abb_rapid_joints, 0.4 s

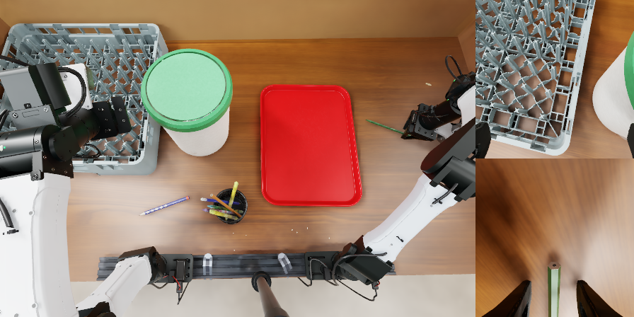R joints -37 142 117 -65 -4 76, 389 -519 15, 4 9 -100, -91 40 -1, 33. L joints 12 72 78 -56 -1 2, 323 313 297, 63 13 -77, 19 -98 -1, 94. Camera 63 30 785, 31 0 -95, -2 -100 0
T_ROB_R: MoveAbsJ [-37.2,142.3,116.8,-65.0,-4.5,76.2], vmax, fine, tool0;
T_ROB_R: g_MoveTo 32.7;
T_ROB_L: MoveAbsJ [12.3,71.9,77.9,-56.5,-1.1,2.4], vmax, fine, tool0;
T_ROB_L: g_MoveTo 93.5;

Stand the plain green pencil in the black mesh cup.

T_ROB_R: MoveAbsJ [-37.2,142.5,116.8,-65.0,-4.5,76.3], vmax, fine, tool0;
T_ROB_R: g_MoveTo 31.4;
T_ROB_L: g_MoveTo 94.0;
